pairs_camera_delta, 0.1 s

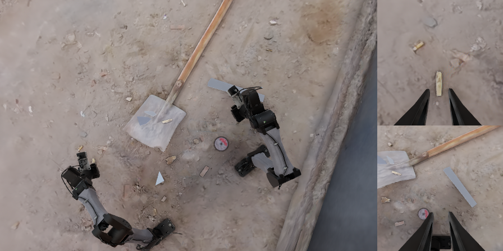R 208 -89 1233, -30 -27 91, 80 -59 9, 29. L -497 204 1419, -11 -36 93, 97 -24 2, 37. Camera 1484, 0 -13 -99

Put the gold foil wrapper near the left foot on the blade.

R: position x=-1 y=+0 z=+0 rotation rx=+0.0 ry=+0.0 rz=-0.3 grip=+1 | L: position x=+0 y=+1 z=+7 rotation rx=-0.2 ry=+0.0 rz=-0.1 grip=-1
